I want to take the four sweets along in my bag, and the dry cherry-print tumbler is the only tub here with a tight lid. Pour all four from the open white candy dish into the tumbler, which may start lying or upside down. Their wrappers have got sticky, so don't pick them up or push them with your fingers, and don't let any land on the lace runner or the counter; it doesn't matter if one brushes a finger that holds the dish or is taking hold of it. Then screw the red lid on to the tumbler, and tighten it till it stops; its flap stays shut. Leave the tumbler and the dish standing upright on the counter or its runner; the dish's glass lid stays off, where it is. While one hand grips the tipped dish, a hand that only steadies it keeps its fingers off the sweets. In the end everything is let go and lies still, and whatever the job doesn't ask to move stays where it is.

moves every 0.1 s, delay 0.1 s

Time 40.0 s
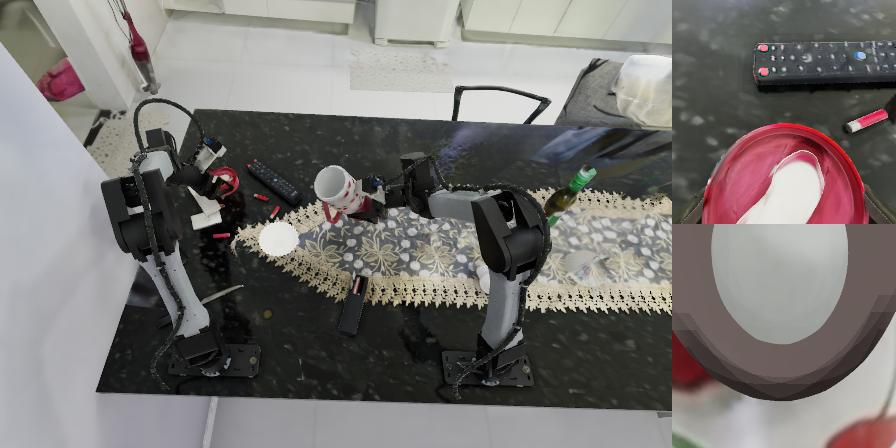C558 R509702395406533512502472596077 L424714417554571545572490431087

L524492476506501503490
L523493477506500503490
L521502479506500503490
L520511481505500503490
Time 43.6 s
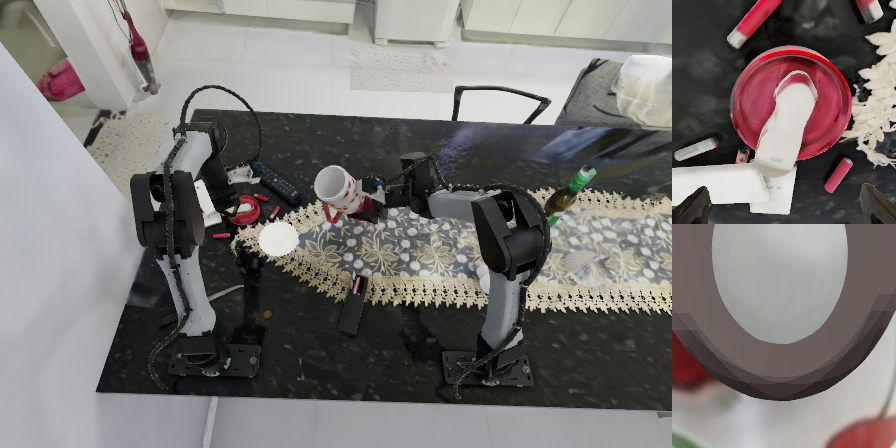C558 R509702395406533512502472596077 L429712398506600500547497412093

L499495493497502501500
L500495495
L500496498
L500497500
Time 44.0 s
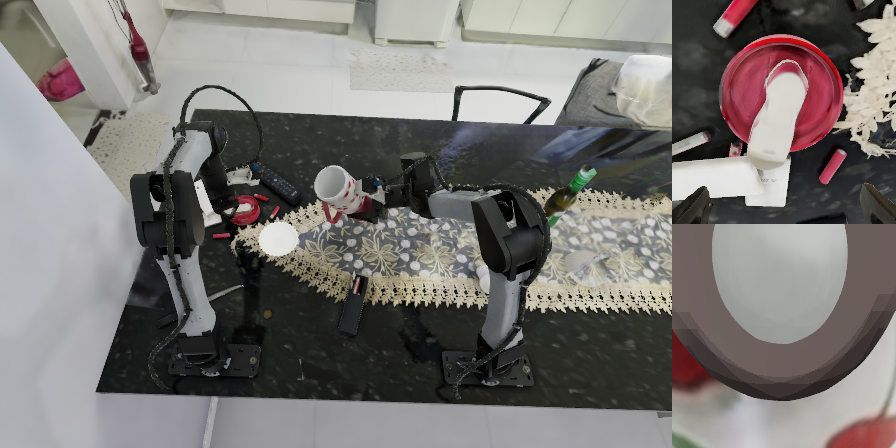C558 R509702395406533512502472596077 L428712396505600496546494412093

L501497501
hold
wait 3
L502515502
L503527504
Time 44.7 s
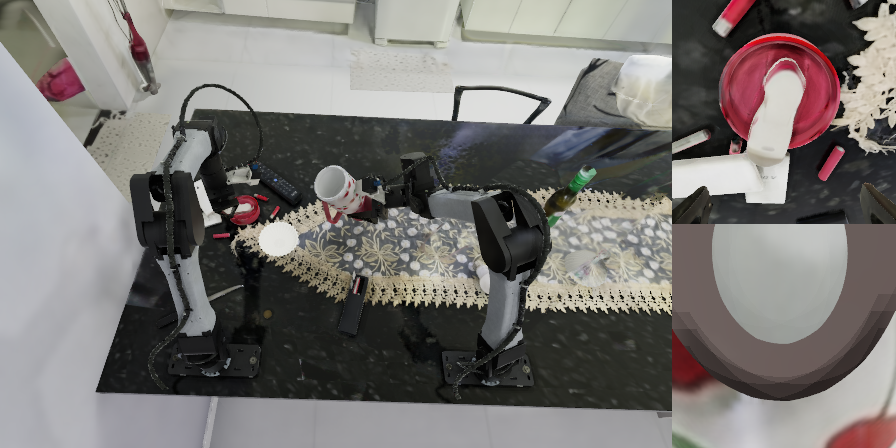C558 R509702395406533512502472596077 L428711396505600496546494411093

L503532504
L507532506
L510528509
L511524509
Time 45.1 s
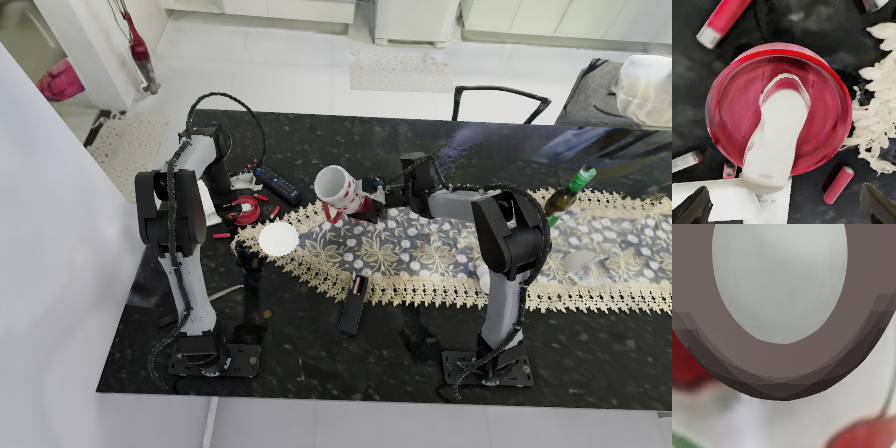C558 R509702395406533512502472596077 L430718397505600496544494411093

L511519507
L510516505
L508513504499497500500
L508512504499497500500
